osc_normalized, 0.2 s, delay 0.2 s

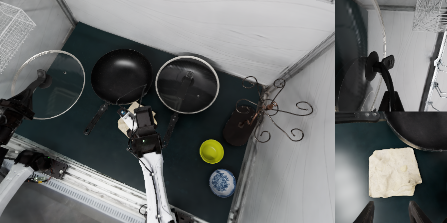R 299 -54 175, 27 49 -83, 92 -38 7, 47. L 248 344 293, 97 17 -16, 15 7 99, 5. Camera 174 -233 939, 28 11 -95, 36 -93 0

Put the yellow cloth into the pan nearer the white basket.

[-0.052, 0.112, -0.097, -0.029, 0.019, 0.063, 0.02, -0.002, 0.006, 0.001, 0.000, 0.000, 0.000, 1.00]
